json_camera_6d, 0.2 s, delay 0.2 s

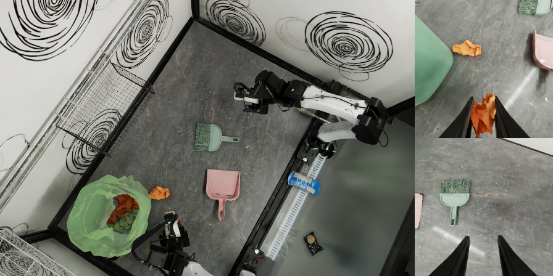R 157 -135 1130, -57 12 82, 10 -97 21, 46. L -126 337 1089, -11 -40 91, 98 -17 4, 32. Camera 1224, 0 -20 -98
{"right": {"position": [0.157, -0.135, 1.130], "rotation": [-0.818, -0.195, -0.541, 0.095, -0.974, 0.207], "gripper": 0.046}, "left": {"position": [-0.126, 0.337, 1.089], "rotation": [-0.140, -0.902, -0.408, 0.984, -0.172, 0.043], "gripper": 0.032}}

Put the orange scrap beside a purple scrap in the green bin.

{"right": {"position": [0.157, -0.135, 1.130], "rotation": [-0.818, -0.196, -0.541, 0.095, -0.974, 0.208], "gripper": 0.046}, "left": {"position": [-0.118, 0.338, 1.080], "rotation": [-0.136, -0.904, -0.405, 0.987, -0.158, 0.021], "gripper": 0.028}}
